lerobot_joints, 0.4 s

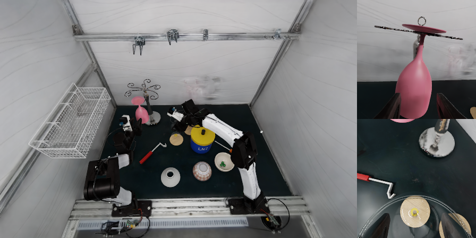R joints 37 123 113 -41 -18 -20, 420 74 169, 30 60 -74, 90 -44 1, 70. L joints 8 88 29 64 20 -9, 422 306 223, 97 -22 10, -23 -96 14, 48. Camera -131 64 888, 64 -1 -77, -2 -100 0
{"right_j1.pos": 36.6, "right_j2.pos": 122.9, "right_j3.pos": 112.8, "right_j4.pos": -40.8, "right_j5.pos": -17.6, "right_j6.pos": -20.4, "right_grip.pos": 75, "left_j1.pos": 7.9, "left_j2.pos": 87.6, "left_j3.pos": 28.9, "left_j4.pos": 64.2, "left_j5.pos": 20.4, "left_j6.pos": -9.4, "left_grip.pos": 52}

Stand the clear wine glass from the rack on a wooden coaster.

{"right_j1.pos": 36.6, "right_j2.pos": 123.0, "right_j3.pos": 113.0, "right_j4.pos": -40.9, "right_j5.pos": -17.7, "right_j6.pos": -20.7, "right_grip.pos": 68, "left_j1.pos": 9.6, "left_j2.pos": 90.4, "left_j3.pos": 28.9, "left_j4.pos": 75.6, "left_j5.pos": 22.6, "left_j6.pos": -4.9, "left_grip.pos": 53}
